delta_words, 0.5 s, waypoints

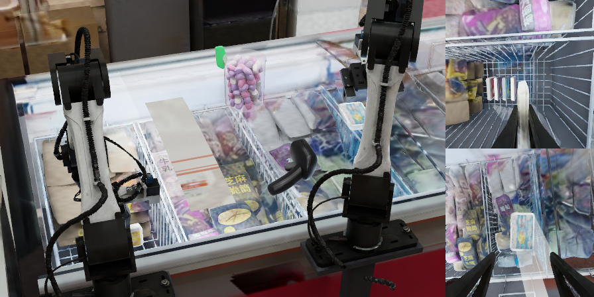R 322 859 1432, -10 88 46, 98 1 20, 85. L -212 1050 1193, 33 93 16, 29 6 -95, 15. Camera 1351, 0 58 82, 100 0 0

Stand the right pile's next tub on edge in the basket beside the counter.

R up 1 away 1 tipaway 0 open 1 L left 6 down 112 near 7 tipnear 2 ccw 1 close 3
